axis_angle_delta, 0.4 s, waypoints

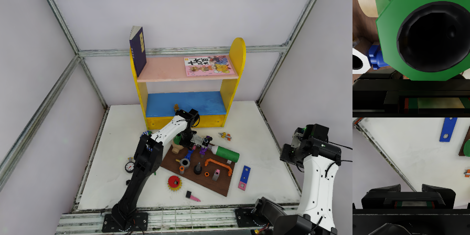R 188 -425 220, 35 -24 -91, 49 87 -4, 40. L 343 -22 71, -13 -23 -96, 89 -45 -1, 21. Camera -118 62 877, 65 -1 -76, -3 -100 -2

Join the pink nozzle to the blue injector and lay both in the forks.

right position: 0.0 0.0 0.0; rotation: 0.23 0.54 -0.81 0.1; gripper: 4.0
left position: 0.0 -0.1 -0.9; rotation: 0.37 0.07 -0.92 0.7; gripper: 1.1
